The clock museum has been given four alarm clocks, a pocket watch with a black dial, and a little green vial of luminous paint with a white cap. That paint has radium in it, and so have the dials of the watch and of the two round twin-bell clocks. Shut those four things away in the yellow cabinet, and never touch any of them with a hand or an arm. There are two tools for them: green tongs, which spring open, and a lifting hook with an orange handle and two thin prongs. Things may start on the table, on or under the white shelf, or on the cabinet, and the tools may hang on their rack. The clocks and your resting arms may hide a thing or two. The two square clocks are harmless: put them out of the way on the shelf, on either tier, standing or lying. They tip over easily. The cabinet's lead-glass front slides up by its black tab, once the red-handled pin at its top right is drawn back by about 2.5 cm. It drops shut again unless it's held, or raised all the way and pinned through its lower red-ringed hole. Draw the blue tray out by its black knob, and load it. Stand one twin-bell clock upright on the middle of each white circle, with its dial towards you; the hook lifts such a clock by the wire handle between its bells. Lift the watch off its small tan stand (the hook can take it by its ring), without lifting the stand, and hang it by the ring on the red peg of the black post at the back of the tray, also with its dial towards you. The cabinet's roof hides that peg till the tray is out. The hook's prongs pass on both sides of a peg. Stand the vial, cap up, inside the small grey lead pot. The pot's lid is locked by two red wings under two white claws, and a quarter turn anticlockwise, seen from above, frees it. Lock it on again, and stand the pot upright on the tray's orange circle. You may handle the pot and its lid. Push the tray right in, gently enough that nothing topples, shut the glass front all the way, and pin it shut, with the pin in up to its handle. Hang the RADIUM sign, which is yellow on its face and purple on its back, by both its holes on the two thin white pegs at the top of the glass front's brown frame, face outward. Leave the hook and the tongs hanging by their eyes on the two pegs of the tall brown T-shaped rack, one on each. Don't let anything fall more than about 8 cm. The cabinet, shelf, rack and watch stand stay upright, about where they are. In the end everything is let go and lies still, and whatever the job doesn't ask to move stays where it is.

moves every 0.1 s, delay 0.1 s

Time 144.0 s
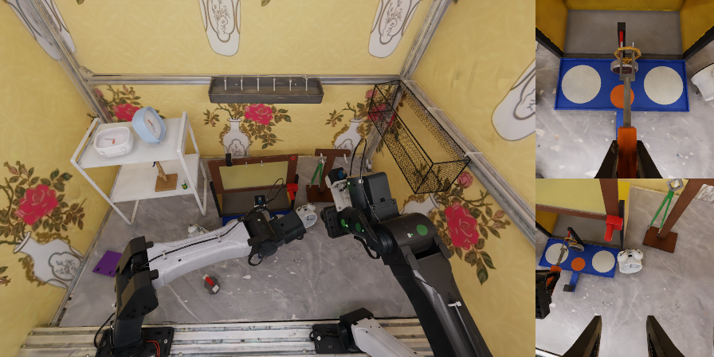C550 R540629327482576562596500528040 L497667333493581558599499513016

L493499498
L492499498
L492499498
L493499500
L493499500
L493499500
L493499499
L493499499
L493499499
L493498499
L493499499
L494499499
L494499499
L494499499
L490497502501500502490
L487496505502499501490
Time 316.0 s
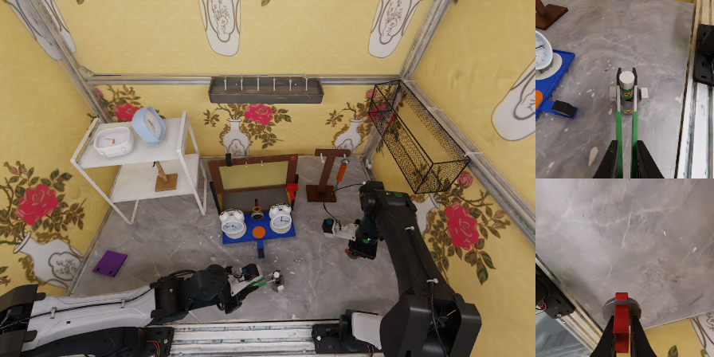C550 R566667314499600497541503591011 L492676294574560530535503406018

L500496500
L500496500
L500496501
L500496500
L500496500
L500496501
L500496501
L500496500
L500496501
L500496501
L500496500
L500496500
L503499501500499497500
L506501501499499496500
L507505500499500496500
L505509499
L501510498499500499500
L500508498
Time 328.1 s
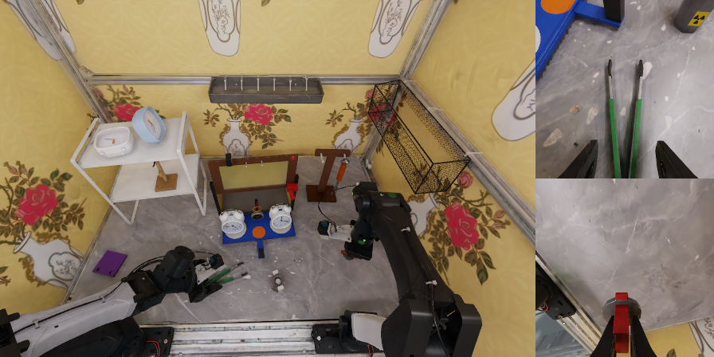C550 R561668313499600497536503593011 L460692303560575527544498410054

R430508488504477500490 L442464495494479503500
R426512488503476500490 L435465504494470504500
R424510490504476501490 L432466510493464504495
R422507493505476502490 L432465513493463504495
R423505495506477503490 L431469514491462503494
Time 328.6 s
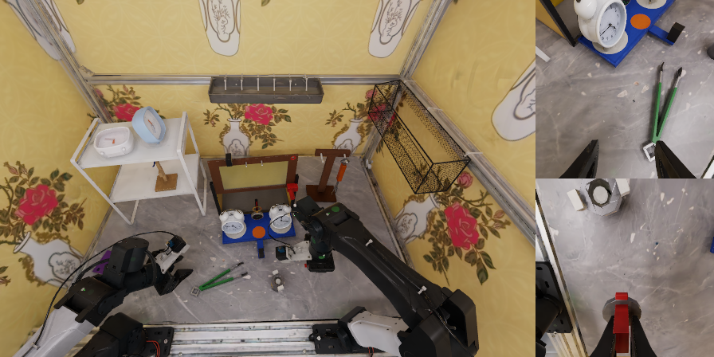C550 R532671306501600498495502600011 L437671309547573550573499432051

R421503499507478505490 L431471515490461503500
R443511500506485504490 L433470516491461502495
R464521499503491502490 L435468516492462501500
R487522499502497500490 L442468515495467500500
R498522500501499499490 L448469515497471500500
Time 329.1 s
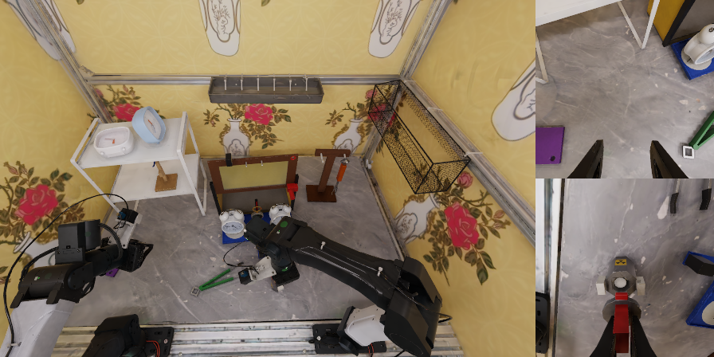C550 R509677301501600499467501595011 L409655318513577562598499480044

R499514501 L465480510498481500500
R498507504 L477487507498487500500
R496500505503500502490 L488496503498493500500
R497497504503499502490 L494498501499496499500
R498497503503499502490 L497500502500499500500
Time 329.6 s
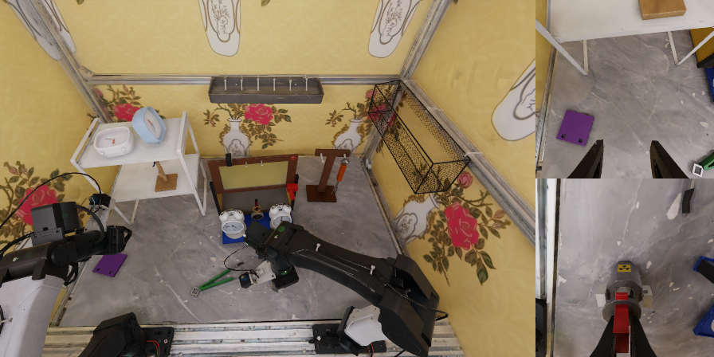C550 R510681300502600499467502594011 L397648323499579562600499502044

R498497503503500502490 L499502503
R498497503503500502490 L500502503
R498497503503500502490 L500502503
R498497503503500502490 L499502503
R498497503503500502490 L499502503
R498497503503500502490 L499502503
R498497503503500502490 L499502503
R498497503503500502490 L499502503
R498498503 L499502503
R499499503 L499502503
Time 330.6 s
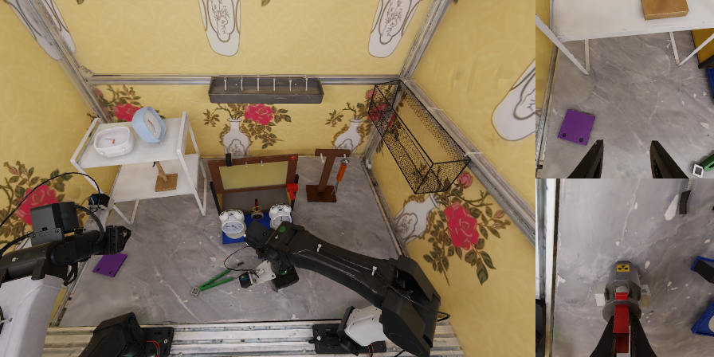C550 R509680301501600500467500594011 L397648323499579562600499503044

L499502502
L500502501
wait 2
L500502500
L500502500
L500502500
L501502499
hold
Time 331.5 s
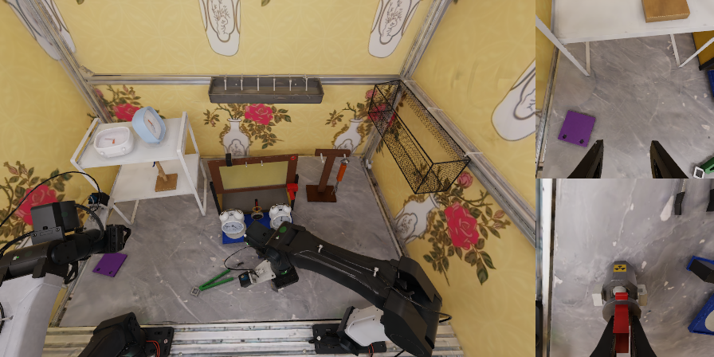C550 R509680301500600501467499594011 L396648323499578562600499504044

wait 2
R498505498498499500490
R496510496497499500490
R497512495497500500490
R498512495497501499490
R498509495497501499490
R497506496497500500490
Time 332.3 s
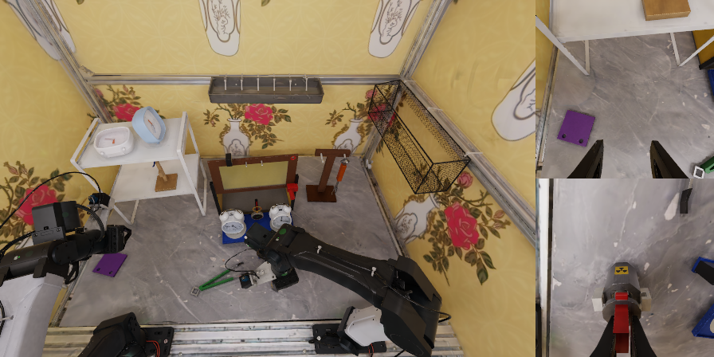C550 R509682301500600501467499594011 L397649323499579562600499503044

R498502499499499500490
R499499500500499500490
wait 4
R498504500
R497508500
R498510500
R499512499
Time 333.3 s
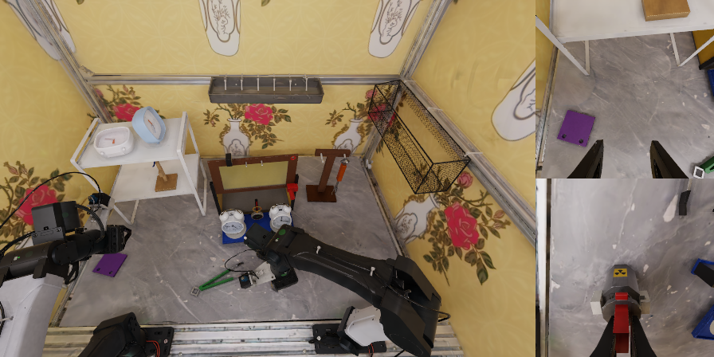C550 R509683301500600501467499594011 L397649323499578562600499503044

R499512499
R499511500
R500511499499499498490
R501510499
R501509498
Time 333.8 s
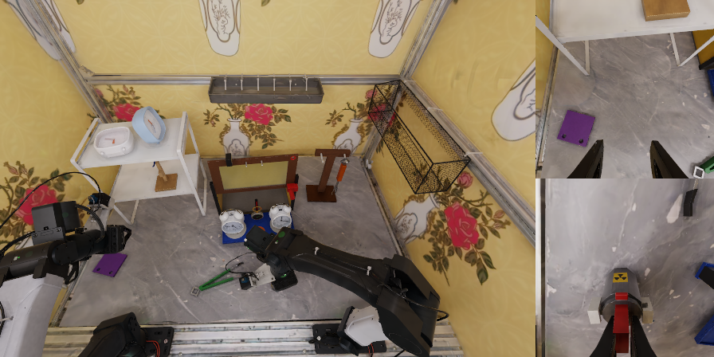C550 R509685301500600501467499594011 L397649323499578562600499503044

R501507498
R501505499
R501502499499500500490
R501502499
R500502499
R500502499
R500502499
R500502499
R500502499
R500502499
R500502499
R501502499
R501502498
R501502498
R501502498
R501502498
R501502498499512500490
R501503498499525500490
R501503498498537500490
R501503498498544500490
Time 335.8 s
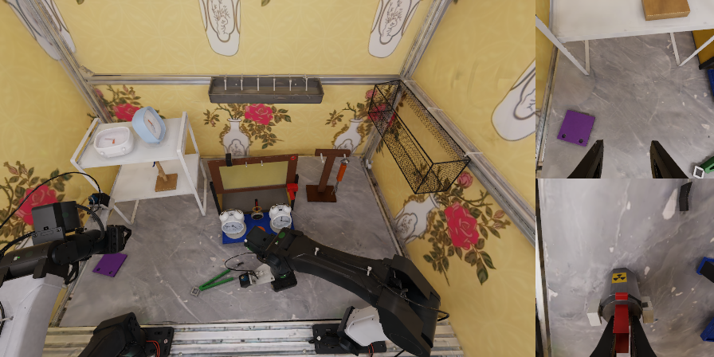C550 R509685301500600502477498597011 L397649323499579562600499503044

R501503498498547500490
R500503498498548500490
R501502498498549500490
R501503499498550500490
R501503499498550500490
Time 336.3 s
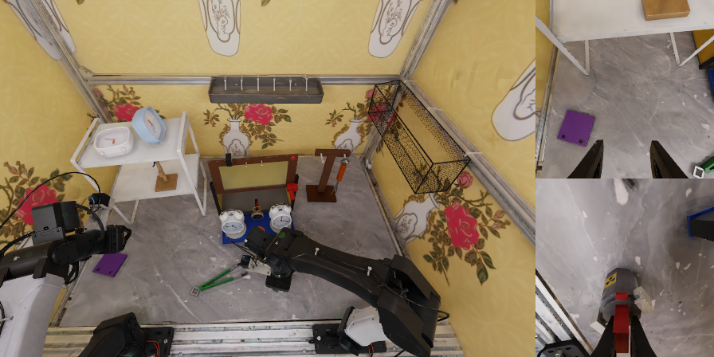C550 R509685301500600502530499596011 L397649323499579562600499503044

R501502500499550500490
R500503500499550500490
R501503500499550500490
R500502501499549500490
R500502501499549500490
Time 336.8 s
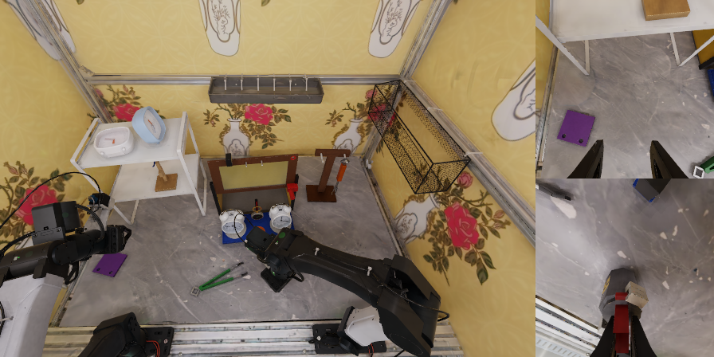C550 R509685300500600501576499565011 L397649323499579562600499503044

R499502501500544501490
R499502501500539500490
R499502502500529500490
R500502502500521500490
R500503502500513500490
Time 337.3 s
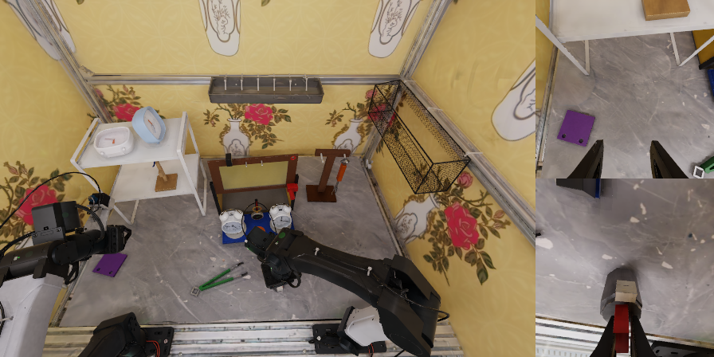C550 R509685300500600501597500525011 L397649323499579562600499503044

R499503502501508499490
R499503502501505499490
R500502502
R500502502
R500502502
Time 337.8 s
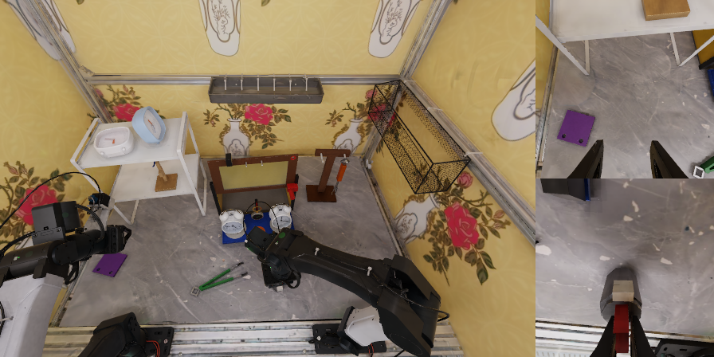C550 R509685300500600501598500518011 L397649323499579562600499503044

R500502502
R500502502
R500502502
R500502502
R500502502
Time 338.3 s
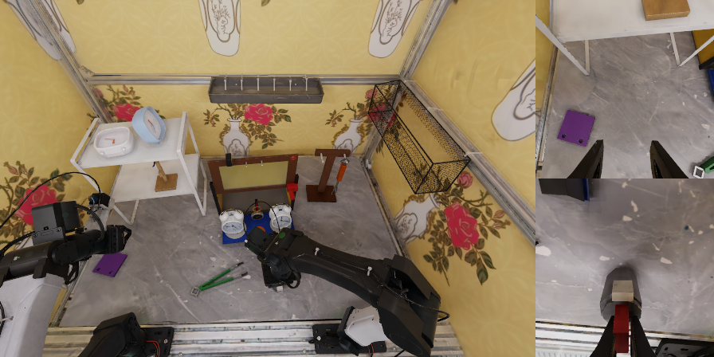C550 R509685300500600501599500517011 L397649323499579562600499503044

R499502502
R500502502
R500502502
R499502502
R499502502
R500502502
R500502502500499500524
R499502502500499500524
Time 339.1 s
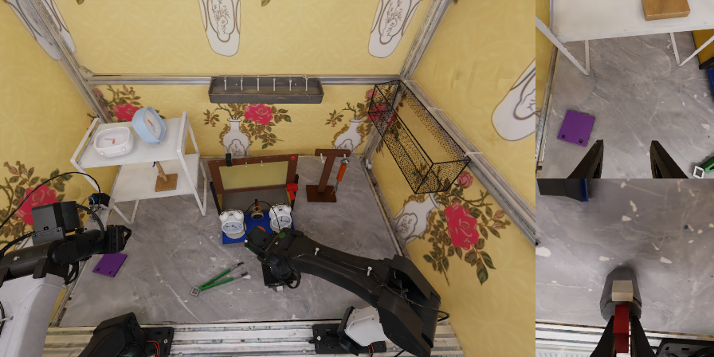C550 R509685300500600501599500516013 L397649323499579562600499503044

R499502501500499499519
R499498501
R499498501
R500498502
R499491513514502501500
R498484524528505502500
R497479525538506504500
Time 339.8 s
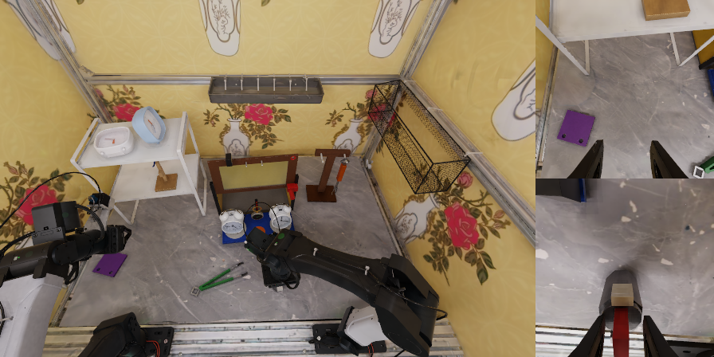C550 R509686301501600504599499516033 L397649323499579562600499503044

R495474525543506507500
R494475520542506509500
R495478517540506509500
R495485512535505509500
R495489508530504508500
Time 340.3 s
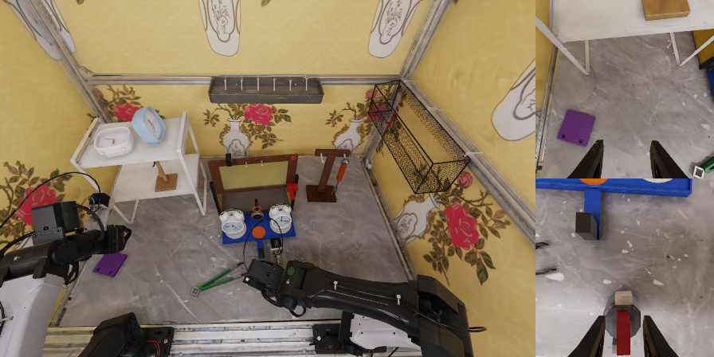C550 R508684303496589546599497515033 L397649323499579562600499503044

R498496507522503505500
R500500506516502502500
R500497508511502502500
R500496507508502501500
R500494505504501501500
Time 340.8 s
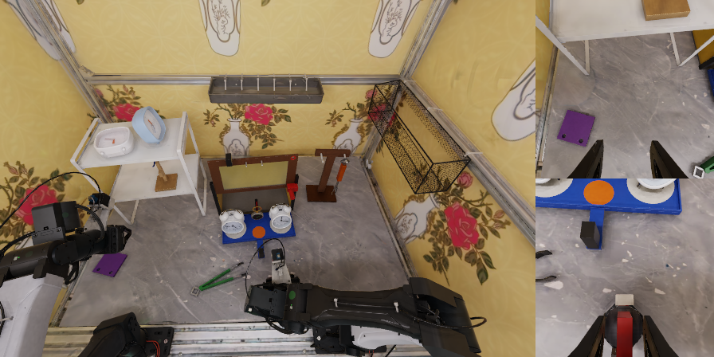C550 R508686303493578562599497515033 L397649323499579562600499503044

R500493502
R500493501
R500493501
R500493501
R501493501
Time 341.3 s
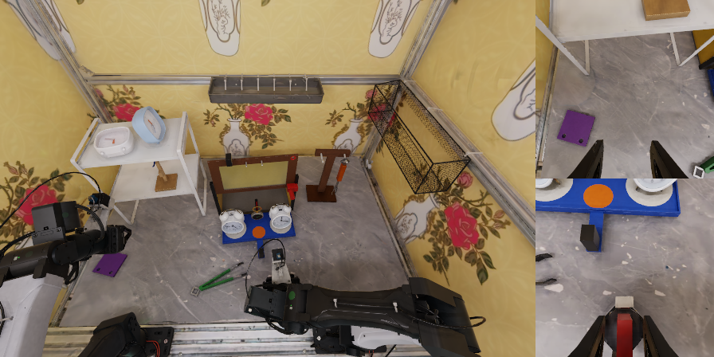C550 R508686303493577563599497514034 L397649323499579562600499503044

R501494502
R501494502
R501494502
R501494502
R501494502
R501494502
R501494502
R500494502
R500494502
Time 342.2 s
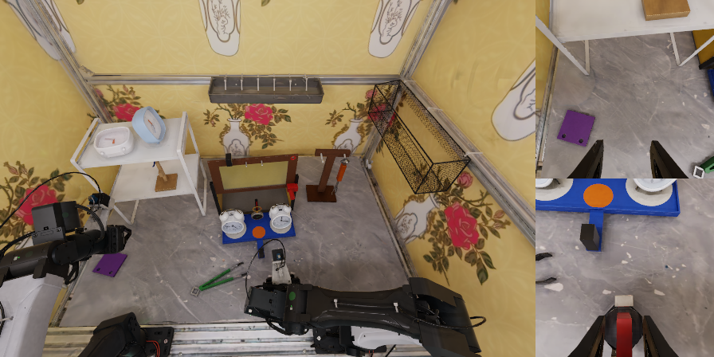C550 R508685303493577563599497514034 L397649323499579562600499503044

R499495502
R499496502
R498496502
R498496502
R498496502
R498496502
R498496502
R498496502
R498496502
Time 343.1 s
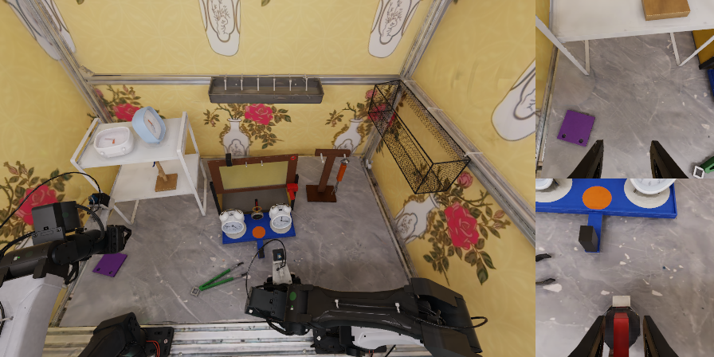C550 R509685303494577564599496514034 L397649323499579562600499503044

R498497501
R498497501
R498498501
R498498501
R498498501
R497498500
R497498500
R498498501
hold
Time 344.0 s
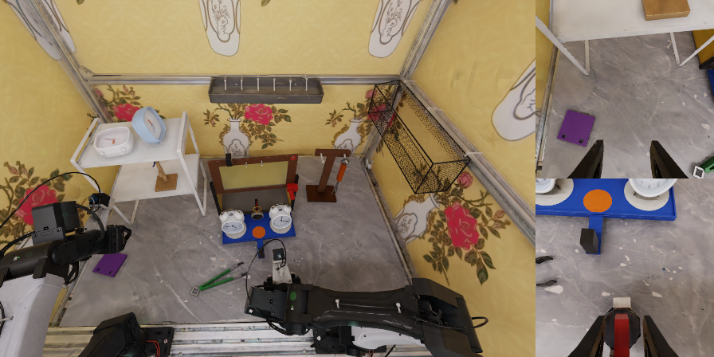C550 R509684303493576564599497514034 L397649323499579562600499503044

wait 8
R500500499499500501492
R500500499499500501492
R499500499499500501484
R499501499499500500484
R500501499499500500487
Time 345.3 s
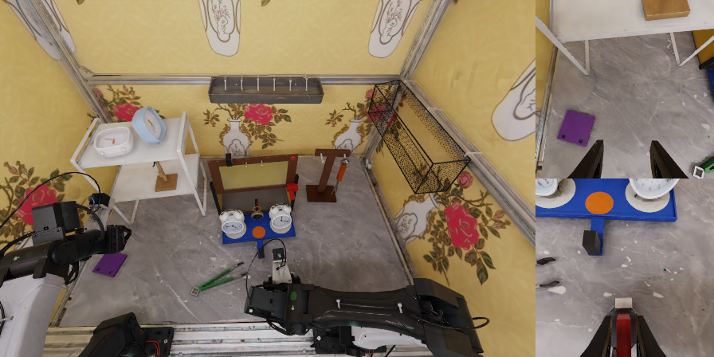C550 R508684303493576565599498514017 L397649323499579562600499503044

R500502499499500500491
R500502499499500500492
R500502499499500500495
R500502499499500500495
R500502499
R500502499
R500502499
R500502499
R500502499
R500502499
R500502499
R500502499
R500502499
R500502499
R500502499
hold
R500502499
R506491498499500497490
R511481497498500494490
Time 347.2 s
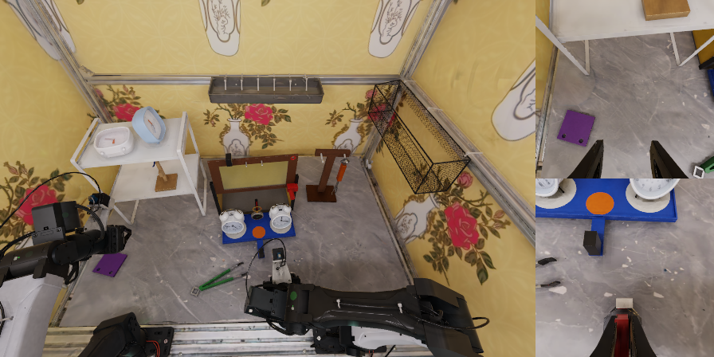C550 R508683303493576564599498514011 L397649323499579562600499503044

R506463499500499496490
R499446504503498500490
R489440515505497502490
R484442523505497503490
R475453542507499505490
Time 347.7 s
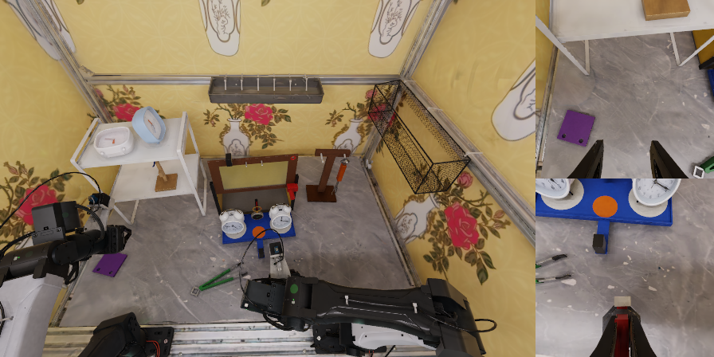C550 R507673302493580560599496517011 L397649323499579562600499503044

R466462557508500508490
R464471565509501507490
R462471567509500508490
R460468567511499509490
R461466567511499510490
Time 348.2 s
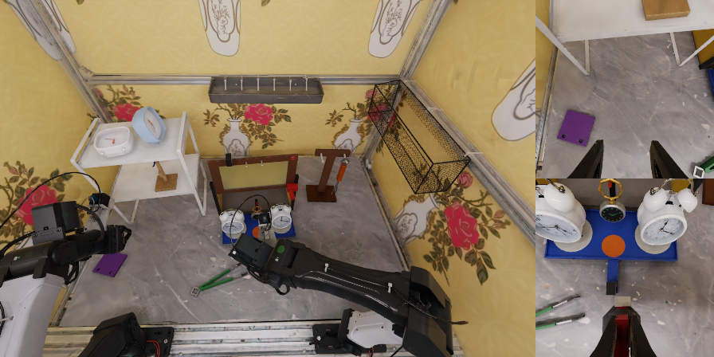C550 R498668321495581558599497513011 L397649323499579562600499503044

R466470563512500510490
R470475558512500510490
R479486547511500508490
R486495539510500506490
R489496534510500505490
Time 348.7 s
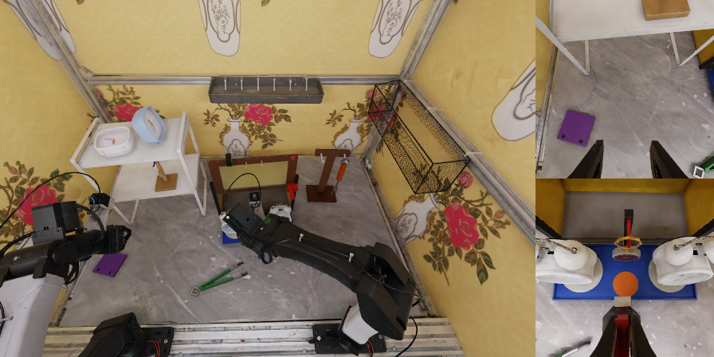C550 R491671339494580559599498512011 L397649323499579562600499503044

R490495533510500506490
R492494529509501505490
R495493525509501505490
R495487520509501505490
R494482517509501505490
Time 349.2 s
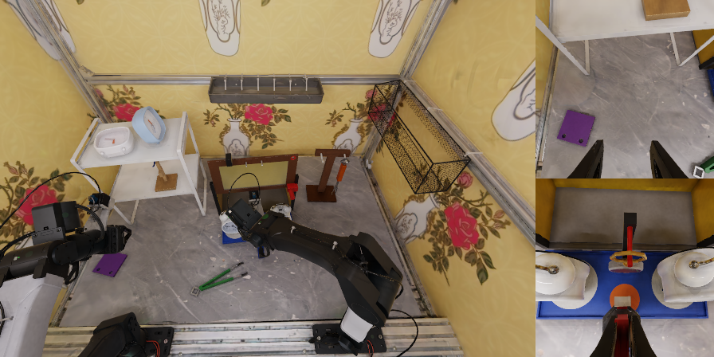C550 R491677345495581558599497512011 L397649323499579562600499503044

R494478515509501505490
R495476513509502505490
R495476513509502505490
R495476514509502505490
R495476514509502505490
R495476514509502505490
R495476514509502505490
R495476514509502505490
R495476513509502505490
R496477513509502505490
R496479511508502504490
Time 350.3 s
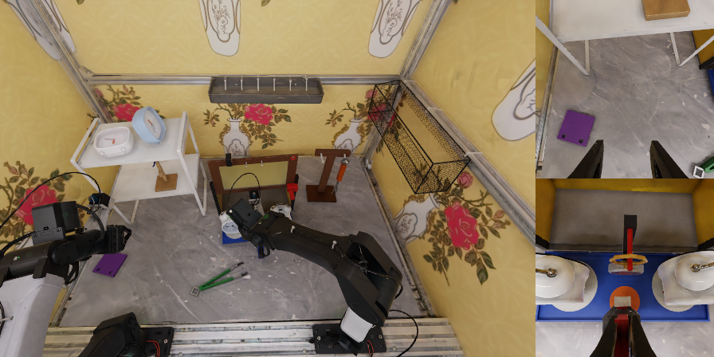C550 R491677346494580559599498513011 L397649323499579562600499503044

R498481509507501503490
R498482508506501503490
R498482507506501503490
R498482507506501503490
R498483507506501503490
R498483507506501503490
R498483507506502503490
R499483507506502503490
R499483507505502503490
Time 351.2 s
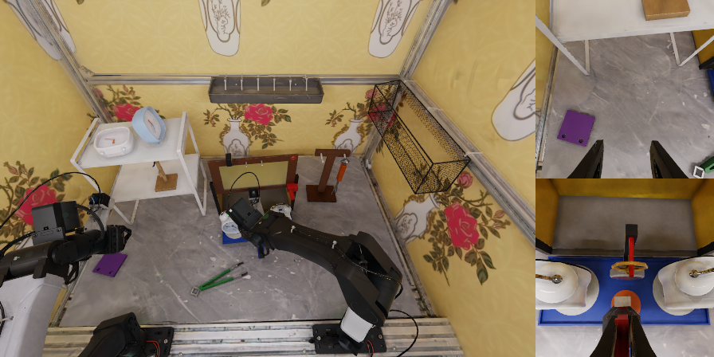C550 R490676347494579561599498513011 L397649323499579562600499503044

R498483506505501503490
R498483506505501504490
R498484506505501503490
R498484506505501503490
R498484506505501503490
R498484506505501503490
R498484506505501503490
R498484506505501503490
R499486505504501503490
R499490504503501502490
R500495502
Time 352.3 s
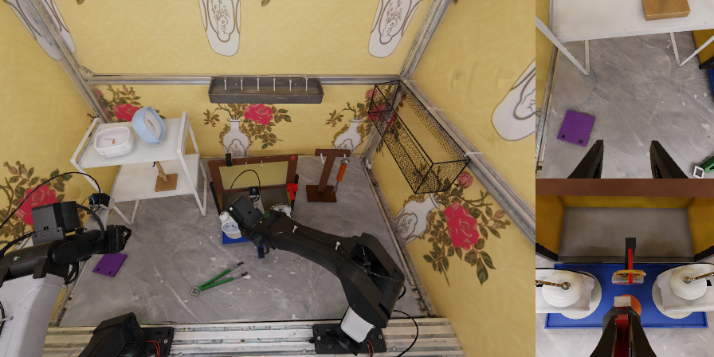C550 R490673348492577564599500512011 L397649323499579562600499503044

hold
R500502500
R500502500
R500502500
R500502500
R500502500
R500502500
R501503499
R501503499
R501503499
R500505502
R499506505498500499490
R500511506498500498490
R500517506496500497490
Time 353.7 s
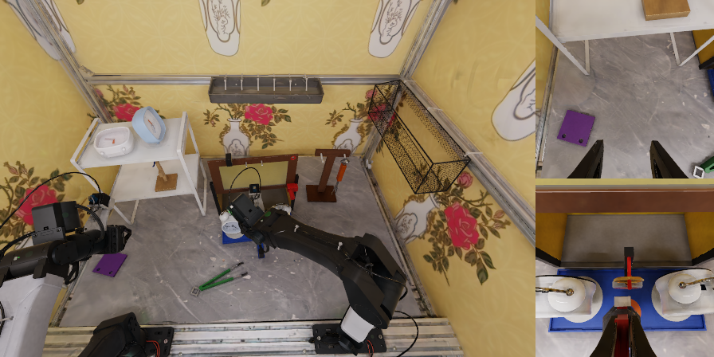C550 R490670349492575565599501511011 L397649323499579562600499503044

R501525502495499495490
R502530501494499494490
R501525499495499496490
R500519498496499497490
R501518496496499497490
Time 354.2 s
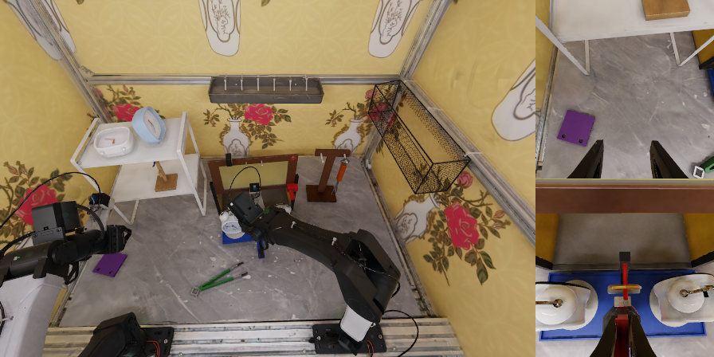C550 R491673351495577564600499510011 L397649323499579562600499503044

R503520494495499497490
R503520494495499497490
R503520494495499497490
R503520494495499497490
R503520494495499497490
R503520494495499497490
R502517494496499497490
R501510495497499498490
R499503497
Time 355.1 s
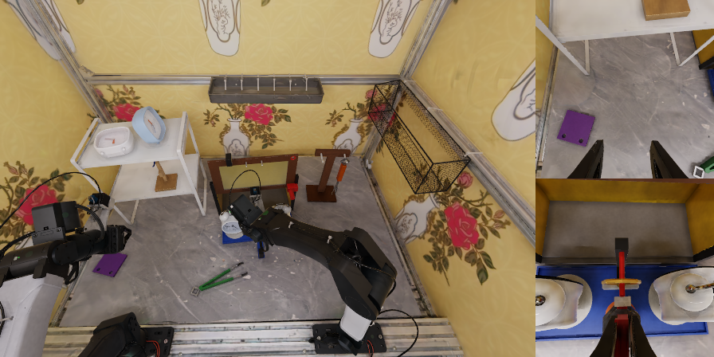C550 R492678350497579561599496510011 L397649323499579562600499503044

R499499498
R499499499
R499499498
R499499498
R499499498
R499499498
R499499498
R499499498
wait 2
R498502499500499501490
R498506500501499502490
R500513498499499501490
R502518495498499499490
R503518493496499498490
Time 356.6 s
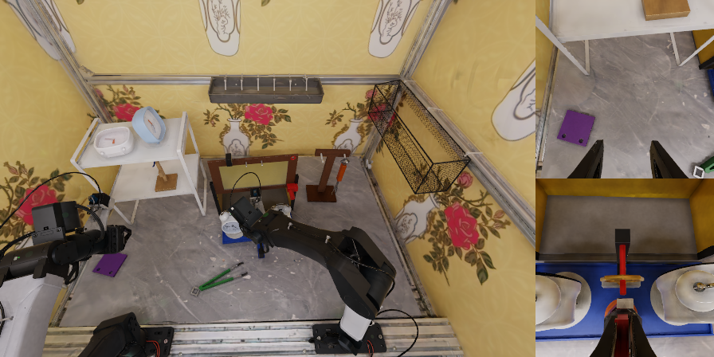C550 R491680350496579561599497511011 L397649323499579562600499503044

R505521490494499497490
R506515492495500496490
R506509494497500497490
R506509494497500497490
R506509494497500497490
R506509494497500497490
R506509494497500497490
R506509494497500497490
R506509494497500497490
R506509494497500497490
R506509494497500497490
R506509495497500497490
R505508495497500497490
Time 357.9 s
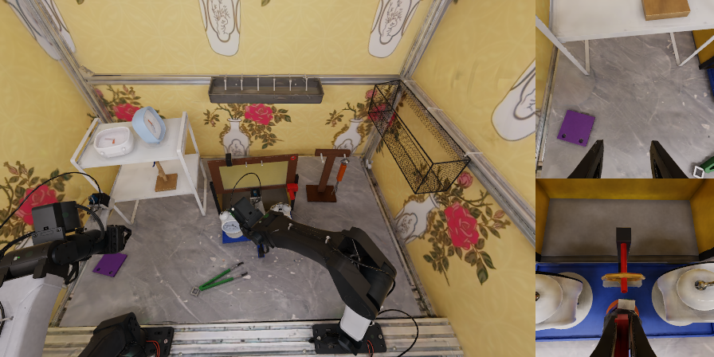C550 R491680350495578562599498510011 L397649323499579562600499503044

R505508495497500497490
R505508495497500497490
R506508495497500497490
R506508495497500497490
R507510494496504496490
R508512492495507494490
R508511493495509494490
R509511493495510493490
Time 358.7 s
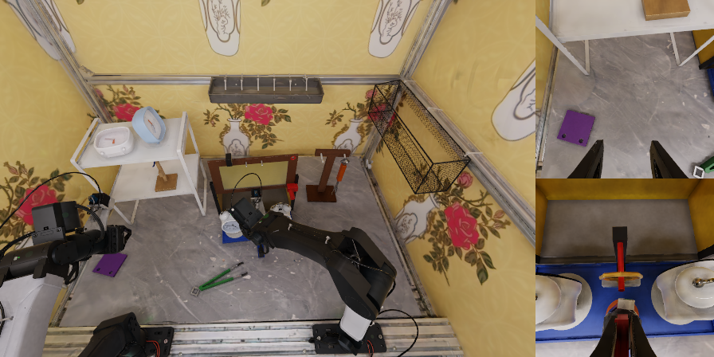C550 R491680350497578562600498507011 L397649323499579562600499503044

R509511493495510494490
R509511493495509494490
R507511494495508494490
R506510495496506494490
R506510495496504494490
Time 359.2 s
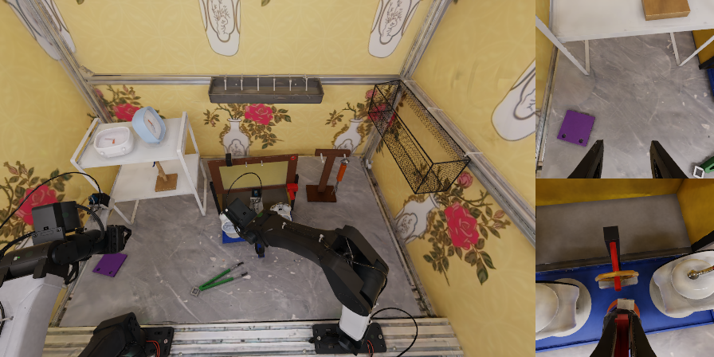C550 R491680350503578562600498498011 L397649323499579562600499503044

R506510495496503495490
R506507497496502496490
R506505499497501497490
R506505499497501496490
R504505498497500497490
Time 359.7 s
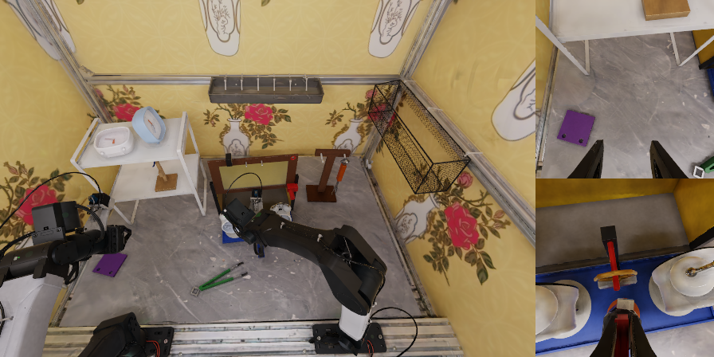C550 R491680350504578562600498496011 L397649323499579562600499503044

R504505498497500497490
R504505497497501497490
R504505498497501497490
R504505498497501497490
R504505498497500496490
R504505498497500496490
R504505498497500496490
R504505498497501497490
R504505498497501497490
R504505498497501497490
R504505498497500497490
R506507497496501495490
R509509497495501494490
R505509499496500496490
R502508501496499499490
R502508501497499499490
